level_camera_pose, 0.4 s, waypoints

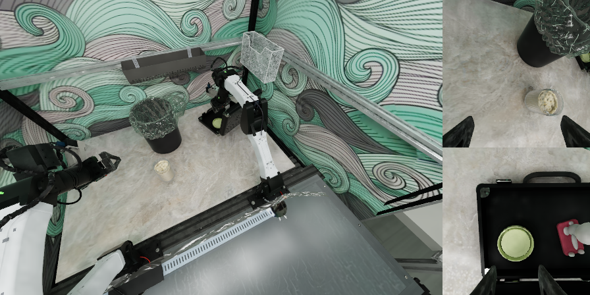R -20 592 710, -22 95 23, 71 -1 71, 47. L -408 471 260, 1 72 70, 87 -36 35, 94. Camera 720, 0 81 59, 100 0 0
R495648428478595523571499571047 L398618315501572570587464535094

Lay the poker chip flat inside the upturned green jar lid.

R496652427481596519571501571046 L398618315502572569586464535095
